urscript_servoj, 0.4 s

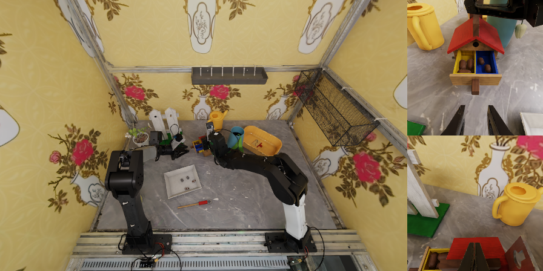R joints 41 120 80 20 21 8, 488 42 154, 90 31 -32, 32 -95 0, 0. L joints 0 116 68 -5 60 49, 441 162 84, 30 -86 -41, -94 -33 0, 25. Camera -59 61 802, 64 0 -77, -1 -100 -1
servoj([0.7231, 2.0993, 1.3961, 0.3505, 0.3736, 0.1380]) # right
rq_move(255) # right
servoj([0.0049, 2.0331, 1.1874, -0.0879, 1.0394, 0.8637]) # left
rq_move(183) # left

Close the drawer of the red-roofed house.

servoj([0.7247, 2.1152, 1.3859, 0.2789, 0.3690, 0.1356]) # right
servoj([0.0063, 2.0352, 1.1915, -0.1024, 1.0354, 0.8733]) # left
rq_move(187) # left
